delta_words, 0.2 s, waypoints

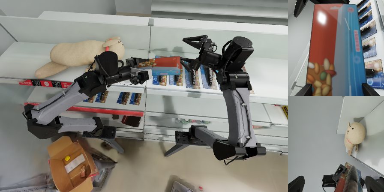R 166 353 428, -86 2 50, 1 100 -3, 91. L 25 412 388, 89 15 44, 14 81 -56, 61. Camera 842, 1 86 51, 100 -1 0

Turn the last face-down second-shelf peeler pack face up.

R left 1 up 4 near 18 ccw 5 open 1 L left 6 up 34 away 14 tipaway 15 cw 2 tipleft 3 close 41
